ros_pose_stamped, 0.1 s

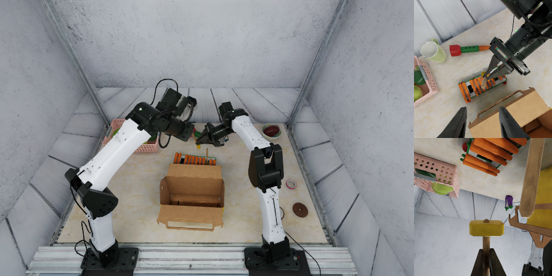R 424 -19 205, -10 86 -51, -95 -23 -20, 7. L 369 19 337, 57 -29 -77, -51 -86 -6, 39. Camera -145 -56 875, 66 0 -75, 0 -100 1
right_pose: {position: {x: 0.4243, y: -0.0195, z: 0.2051}, orientation: {x: -0.712, y: 0.496, z: 0.329, w: 0.372}}
right_gripper: {position: 0.0067}
left_pose: {position: {x: 0.3694, y: 0.0187, z: 0.3372}, orientation: {x: 0.904, y: -0.262, z: 0.333, w: 0.062}}
left_gripper: {position: 0.0389}

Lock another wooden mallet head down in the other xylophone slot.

right_pose: {position: {x: 0.4217, y: -0.0092, z: 0.2211}, orientation: {x: -0.707, y: 0.477, z: 0.348, w: 0.390}}
right_gripper: {position: 0.0000}
left_pose: {position: {x: 0.3692, y: 0.0185, z: 0.3373}, orientation: {x: 0.904, y: -0.262, z: 0.333, w: 0.063}}
left_gripper: {position: 0.0400}
